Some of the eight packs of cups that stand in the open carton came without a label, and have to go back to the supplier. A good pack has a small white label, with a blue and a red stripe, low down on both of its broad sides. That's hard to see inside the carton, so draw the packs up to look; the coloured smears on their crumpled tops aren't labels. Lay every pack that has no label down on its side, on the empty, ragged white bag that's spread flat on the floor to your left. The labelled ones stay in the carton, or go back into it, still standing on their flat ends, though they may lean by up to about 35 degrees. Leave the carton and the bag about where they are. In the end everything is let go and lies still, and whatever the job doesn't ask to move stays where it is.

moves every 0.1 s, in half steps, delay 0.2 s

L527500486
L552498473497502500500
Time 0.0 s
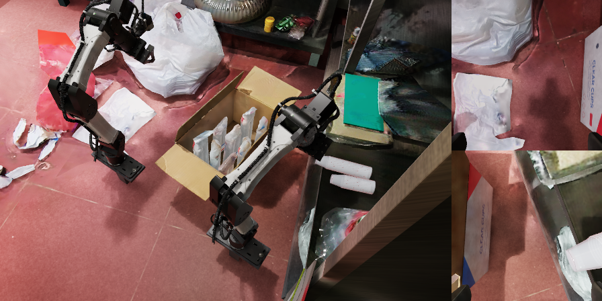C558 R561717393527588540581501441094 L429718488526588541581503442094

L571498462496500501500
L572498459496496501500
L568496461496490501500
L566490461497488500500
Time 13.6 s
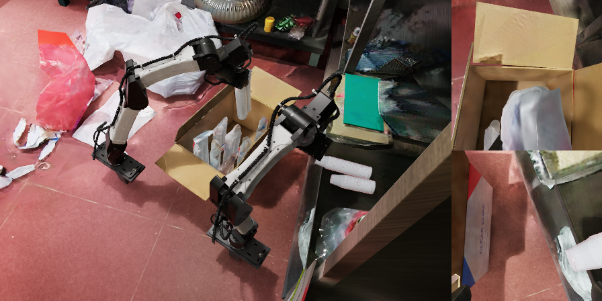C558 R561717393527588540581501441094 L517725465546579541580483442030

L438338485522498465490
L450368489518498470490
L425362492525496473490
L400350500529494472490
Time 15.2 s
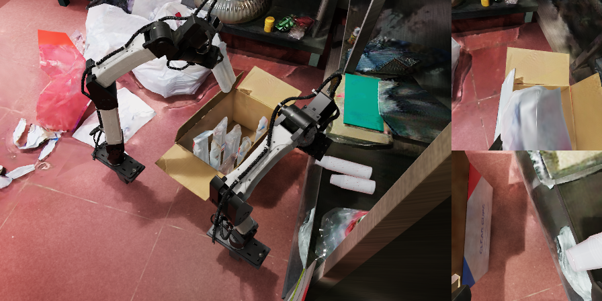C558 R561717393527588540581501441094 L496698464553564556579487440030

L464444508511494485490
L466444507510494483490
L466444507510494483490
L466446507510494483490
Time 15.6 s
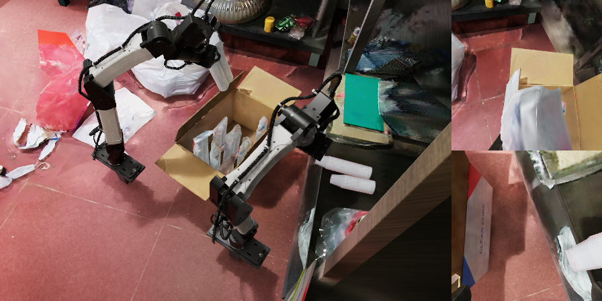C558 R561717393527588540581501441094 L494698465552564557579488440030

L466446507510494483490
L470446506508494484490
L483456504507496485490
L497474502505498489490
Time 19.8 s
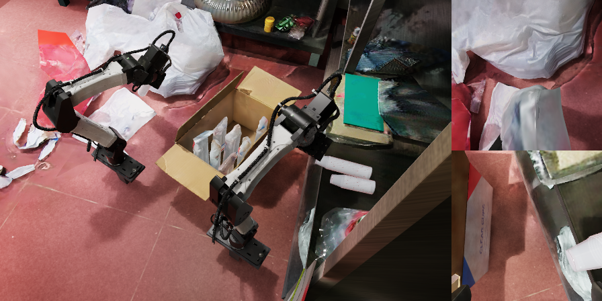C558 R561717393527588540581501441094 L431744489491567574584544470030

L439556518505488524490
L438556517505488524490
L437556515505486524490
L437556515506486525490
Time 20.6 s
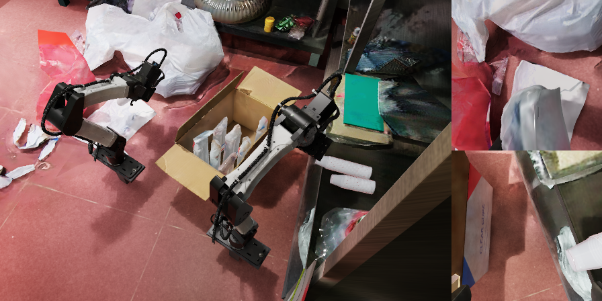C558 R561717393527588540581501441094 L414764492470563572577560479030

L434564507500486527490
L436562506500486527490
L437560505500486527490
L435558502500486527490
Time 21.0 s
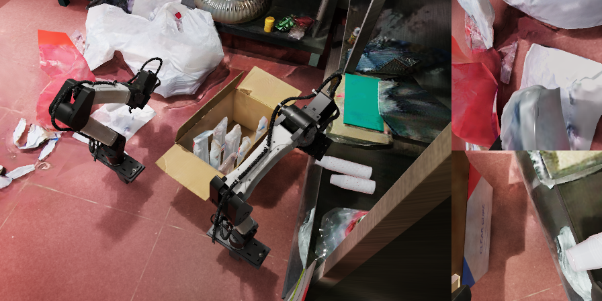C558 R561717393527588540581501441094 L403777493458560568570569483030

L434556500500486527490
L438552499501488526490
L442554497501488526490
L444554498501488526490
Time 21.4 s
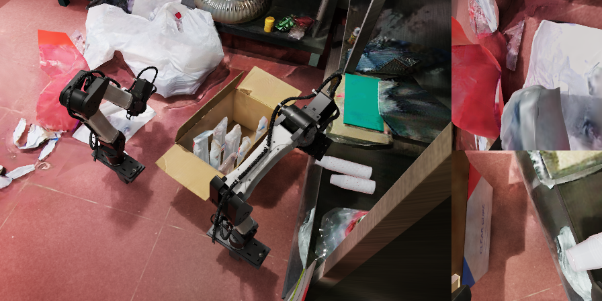C558 R561717393527588540581501441094 L394787492448557563564575484030

L453556499503488522490
L461552501504490519490
L475542503508494514490
L485534503508496511490
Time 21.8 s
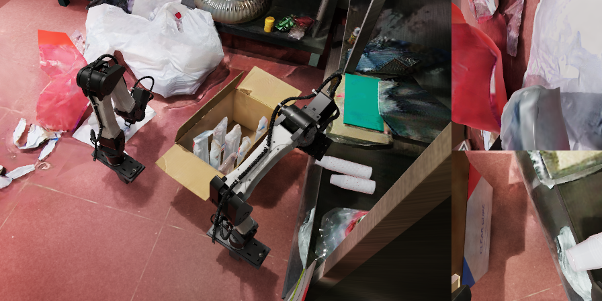C558 R561717393527588540581501441094 L387798491440554559557581484030

L496536501508496504518
L502546496504496499518
L517562493499496491532
L529568492498496484517
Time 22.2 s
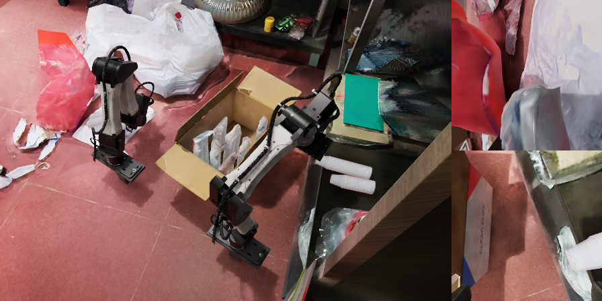C558 R561717393527588540581501441094 L385806491437550559553584487046

L551562493498496477520
L564560484498498472512
L563550475492496474509
L551544461485496479500
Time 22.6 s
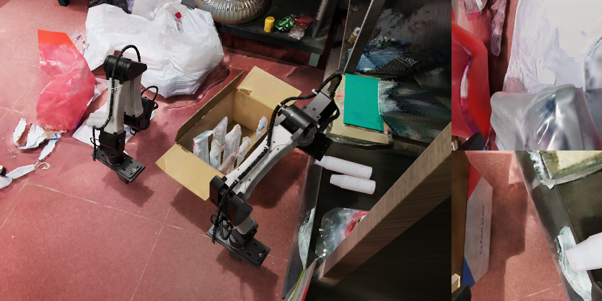C558 R561717393527588540581501441094 L392812493441552562560579490073

L550522453480494489500
L557496452482494496500
L560462457485494496500
L543442453483494500500
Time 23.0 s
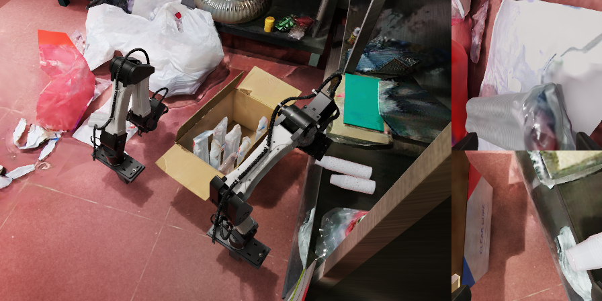C558 R561717393527588540581501441094 L401814492447558562567574489076

L528428443475494503500
L528424439471498504500
L511454443471498508500
L488488445472496512500
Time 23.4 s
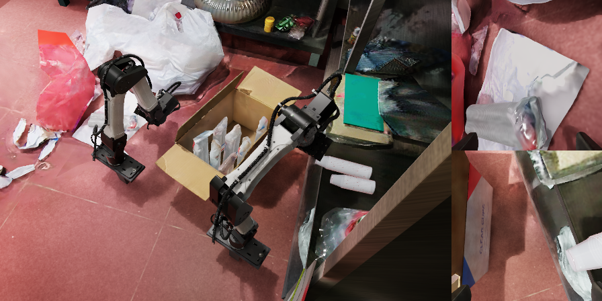C558 R561717393527588540581501441094 L417799493455561565574567489076

L467518447471494518500
L470520455474496516500
L480516465481496511500
L484516470483498510500
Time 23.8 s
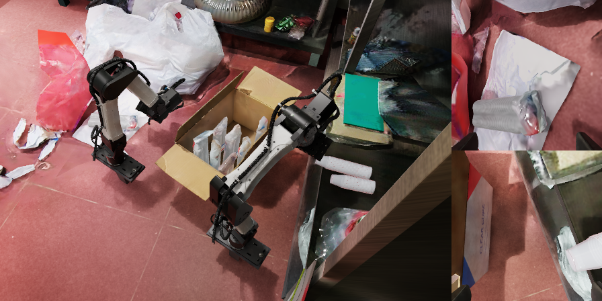C558 R561717393527588540581501441094 L417796490454563562573567486076

L487512475484498509500
L488510479487500509500
L488508484490500507500
L489506488493500507500
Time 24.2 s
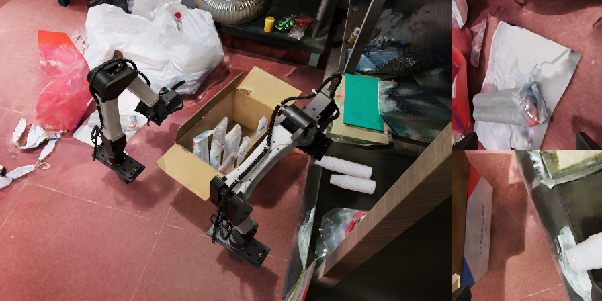C558 R561717393527588540581501441094 L417797488453566559573567484076

L493504493496500505500
L495502496
hold
hold
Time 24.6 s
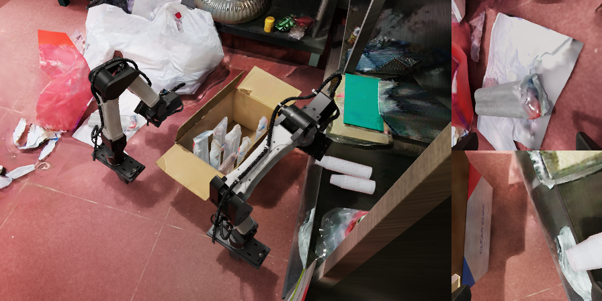C558 R561717393527588540581501441094 L415798486451566556571568482076

hold
L524474495498504494500
L546448492494508487500
L573414485489512478495
L584392480488512472495
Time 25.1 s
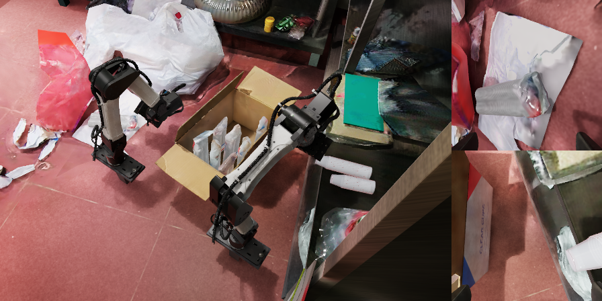C558 R561717393527588540581501441094 L418796485452567556570568479076

L581388465483512473494
L570394453477512477500
L561396444473510480495
L560392443473510480500
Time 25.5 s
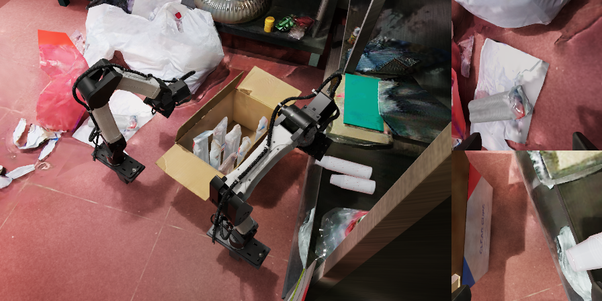C558 R561717393527588540581501441094 L434778484469576558578554470069

L560390440475512478495
L560388440477512477500
L558390437477512477500
L559388438477512475500
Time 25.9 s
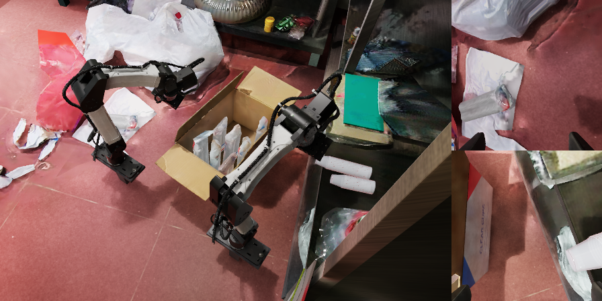C558 R561717393527588540581501441094 L446763479481583553581543461064

L561392434475512476494
L565398432477512477494
L575416425473514480500
L582432422473514482500
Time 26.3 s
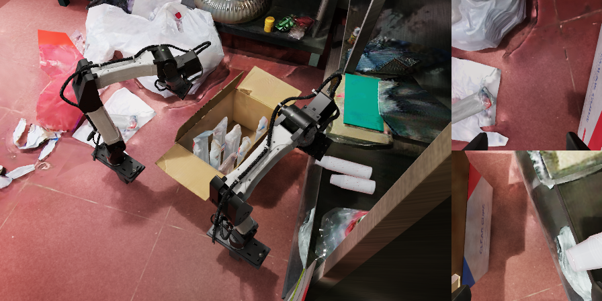C558 R561717393527588540581501441094 L459743471499588547583527452059

L577456426474512487500
L570474433476508487500
L564486438479506491500
L567494443480506489500
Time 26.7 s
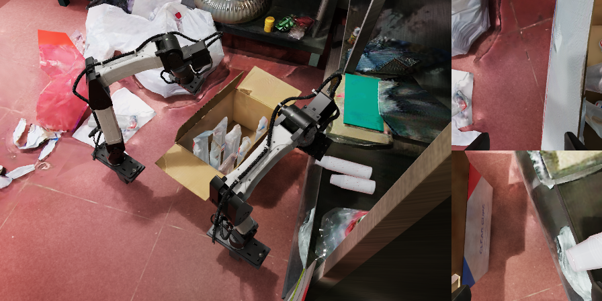C558 R561717393527588540581501441094 L475730460514592537581512442058

L573500444482506488500
L574506445482506488500
L576516448482506488500
L579524449483506490500
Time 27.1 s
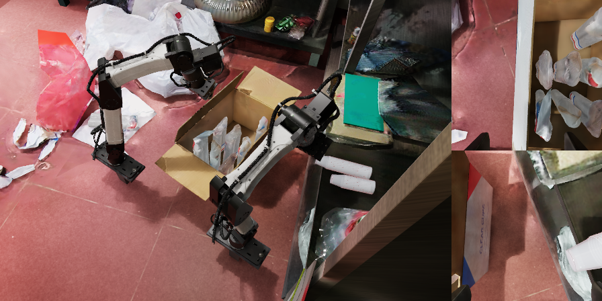C558 R561717393527588540581501441094 L486730451518594530578504438058

L579530452483506490500
L583538454483504490500
L583544458482504488500
L588544462482504486500
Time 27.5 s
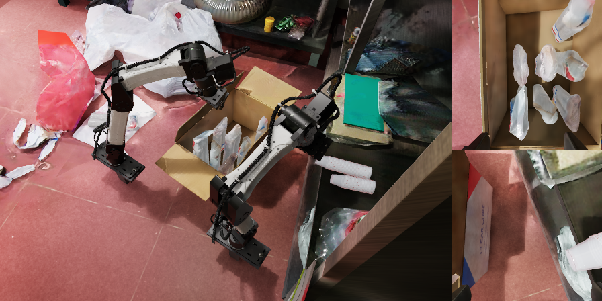C558 R561717393527588540581501441094 L495736444518596522576501435058

L588550465482504486500
L588552465484504484500
L585554464484504484500
L582560467484504484500
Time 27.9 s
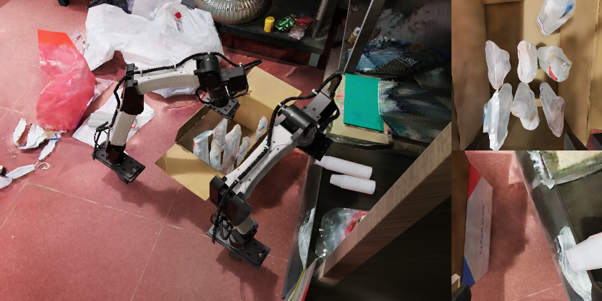C558 R561717393527588540581501441094 L504745439518597516576497435058

L577568470484504487500
L570572475485504489500
L554560479487502492500
L540556484490502493500
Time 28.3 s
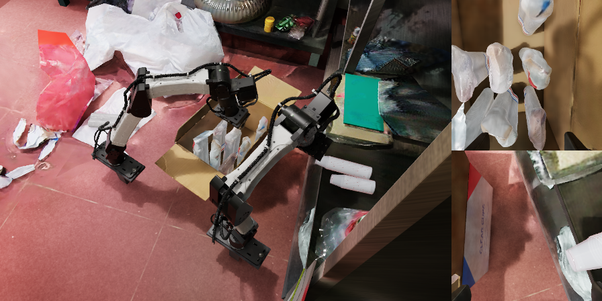C558 R561717393527588540581501441094 L513754436521597510575491434058

L534548489491502491500
L529548489491502491500
L529542492491502491500
L527536493493502493500
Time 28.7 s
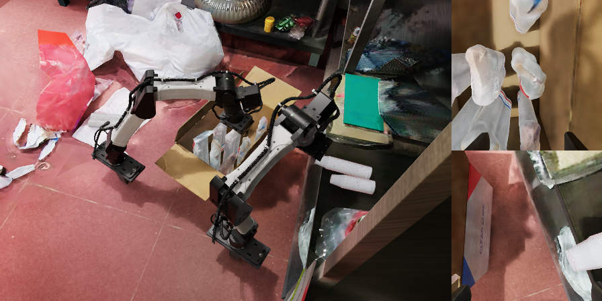C558 R561717393527588540581501441094 L515762434520598508575490434058

L525532494493502493500
L524534495494502495500
L521536495494502495500
L519536496495502496500
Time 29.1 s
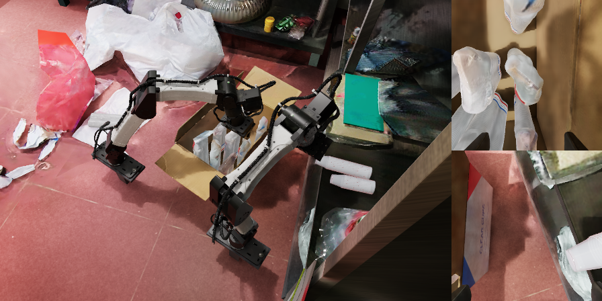C558 R561717393527588540581501441094 L517764434521597507574488434058

L519536496495502496500
L518528497495502496500
L515524497495502496500
L515518497495502496500
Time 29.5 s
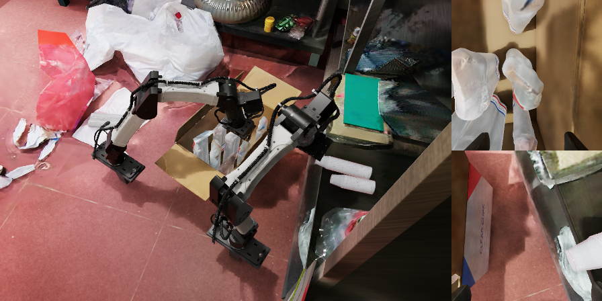C558 R561717393527588540581501441094 L518768434521598506574488434058

L515518497495502496500
L515518497495502496500
L515516497495502496500
L510514497495502496500
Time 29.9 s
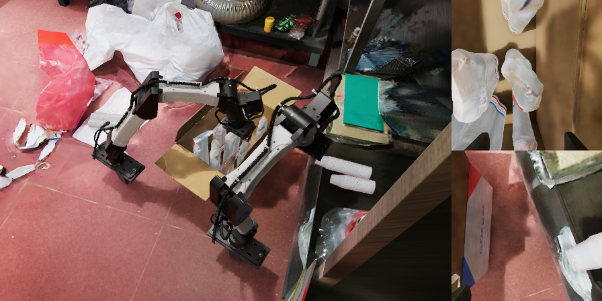C558 R561717393527588540581501441094 L518768434521597506574488434058

L507510500
L503504500
hold
hold
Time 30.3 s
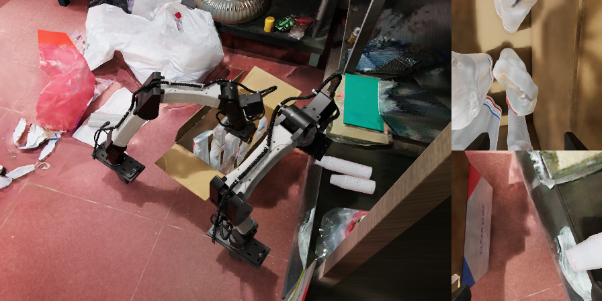C558 R561717393527588540581501441094 L519770433523597503574485434058

hold
hold
hold
hold
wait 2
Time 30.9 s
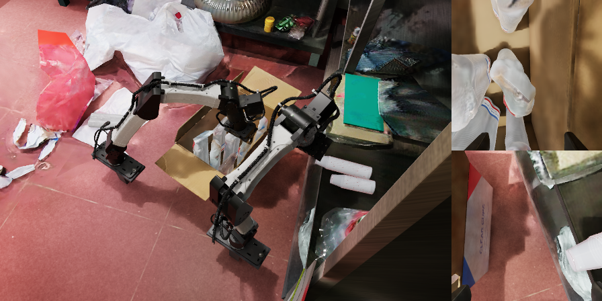C558 R561717393527588540581501441094 L520770433523597503573485434058

hold
L501522502502498499500
L502546503503496500500
L503560505
L512554504502496496500
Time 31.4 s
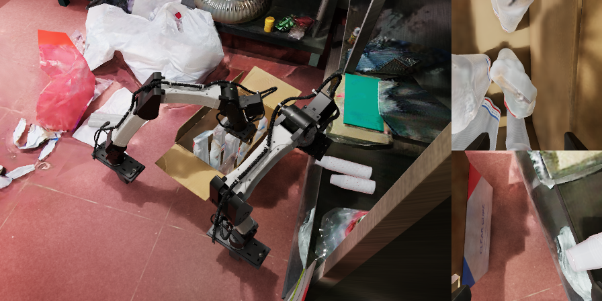C558 R561717393527588540581501441094 L518774432521598503573486434058

L516546506503496493500
L516544506503496493500
L516538506502496496500
L515534507
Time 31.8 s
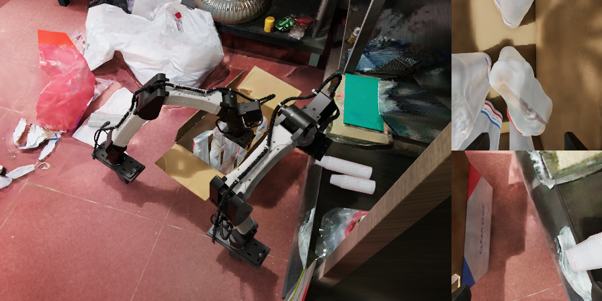C558 R561717393527588540581501441094 L518782432522598503573486434058

L512530506
L506522505
L506520505
L506522505
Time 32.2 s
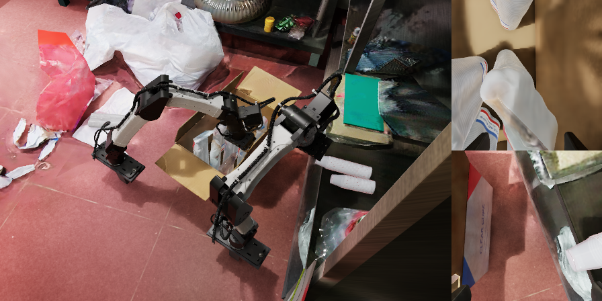C558 R561717393527588540581501441094 L519785432523597503573485434058

L505528507
L502530506
L502524506
L505516507
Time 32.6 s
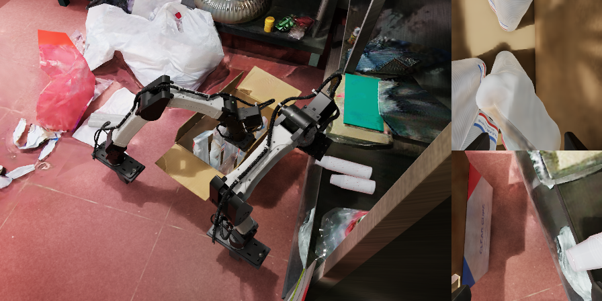C558 R561717393527588540581501441094 L520787433523597503573485434058

L505510507
L505510507
L503510505
L502510506
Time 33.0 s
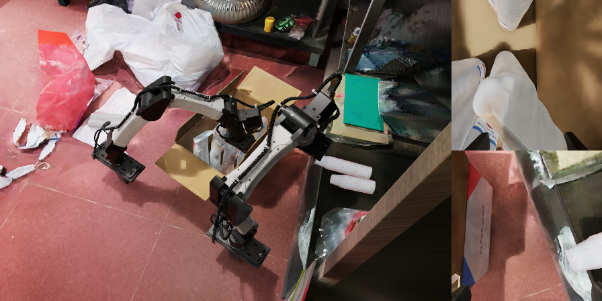C558 R561717393527588540581501441094 L520788433523597503573485434058

L502508506
L502504506
L502500506
L502498506
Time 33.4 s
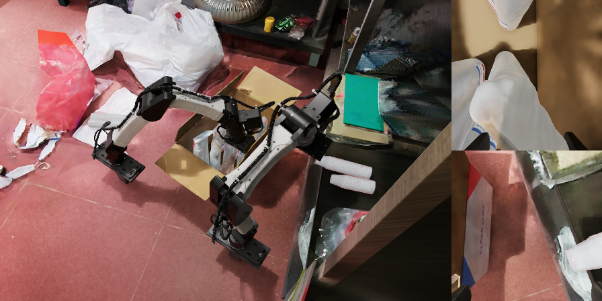C558 R561717393527588540581501441094 L520790433523597503573485434058

L502498506
L501498504
L501498504
hold
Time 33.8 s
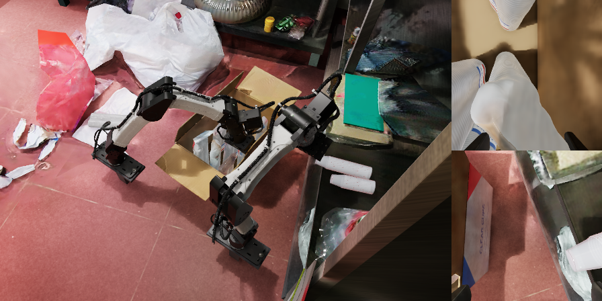C558 R561717393527588540581501441094 L520790433523597504574485434058

hold
hold
hold
L502498499502500499460
L502498499502500499460
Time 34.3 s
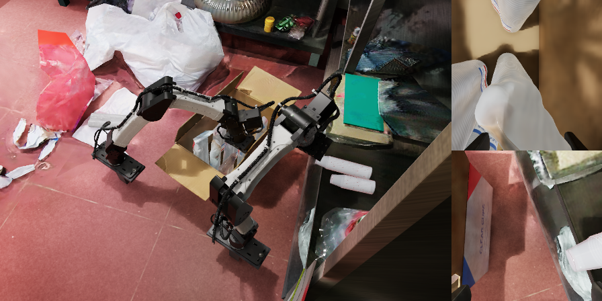C558 R561717393527588540581501441094 L520790433523597504574486435058

L502498499500502500461
L500498497500502500465
L500498497500502500465
L500498497499502498465
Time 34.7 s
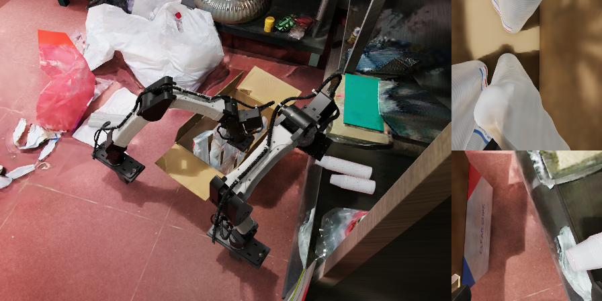C558 R561717393527588540581501441094 L520790434523597505574486435036

L500476497502502499490
L499454498
L500428500503502498490
L502404503507502495490
L502386506508502494490
L496372508507504493490
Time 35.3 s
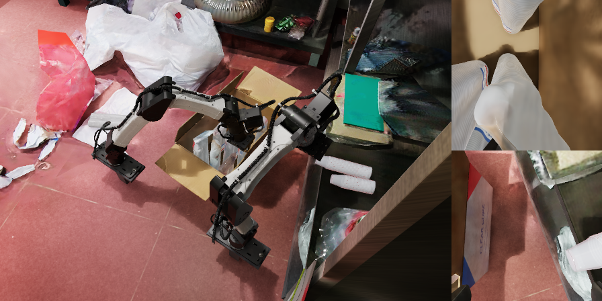C558 R561717393527588540581501441094 L521786434523597505574486435036

L491358509509504491490
L490346510509506489490
L486330512511506487490
L483322514511506485490
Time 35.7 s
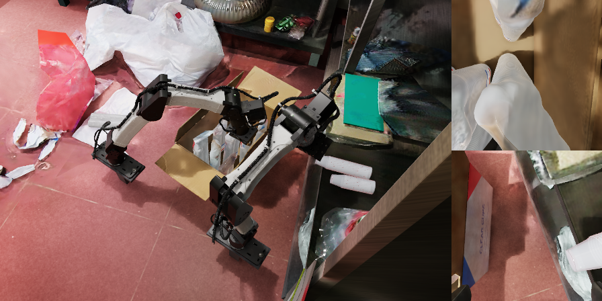C558 R561717393527588540581501441094 L522776435524597508574487435036

L478360511509504489490
L466358511509504489490
L460350513511504487490
L452324515513504481490
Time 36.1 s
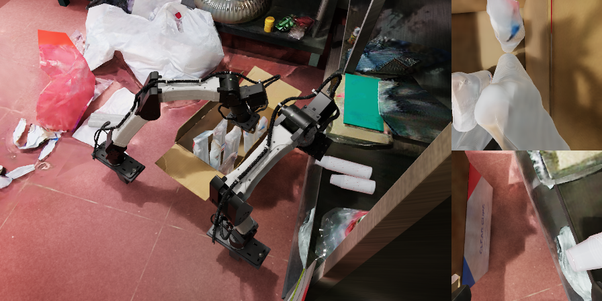C558 R561717393527588540581501441094 L523757436530595511573485433036

L458354513512504482490
L445352512513502484490
L434346510516500481490
L424330510520498476490
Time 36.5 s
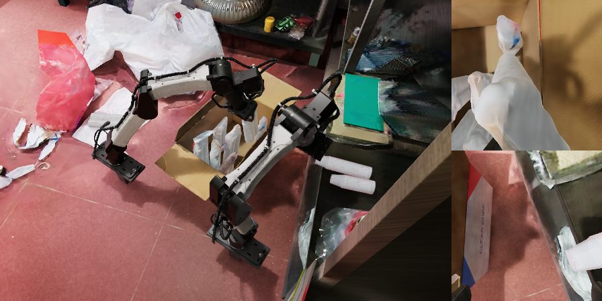C558 R561717393527588540581501441094 L520740437536592514571483432036

L431366507518500480490
L418362509521498478490
L409358510524496475490
L386360519530494476490
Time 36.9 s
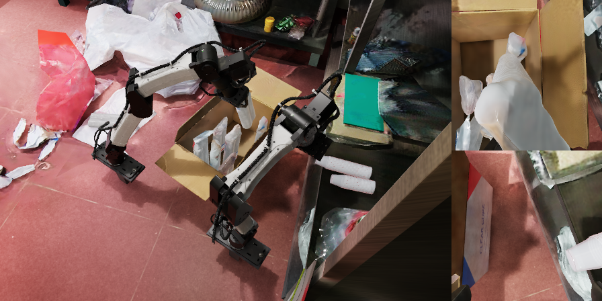C558 R561717393527588540581501441094 L514723440543588522572481433036

L407392514524496483490
L397404521526494484490
L423432523522494489490
L438454519518496495490
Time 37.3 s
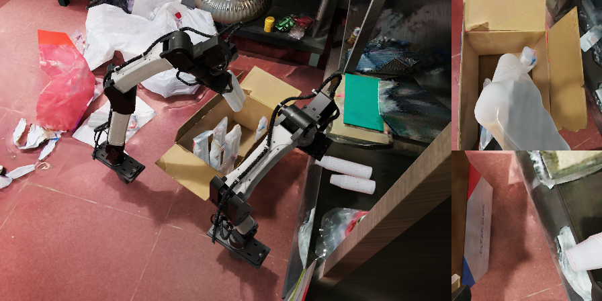C558 R561717393527588540581501441094 L502709442549582531573482434036

L453458516515498494490
L460466513514498495490
L460466513514500495490
L459464512513500494490
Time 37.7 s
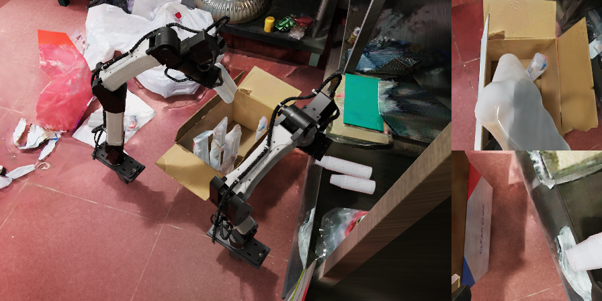C558 R561717393527588540581501441094 L495705445548580538575486435036

L459460512511500492490
L459458512511500492490
L465460510510500490490
L470466509509500491490
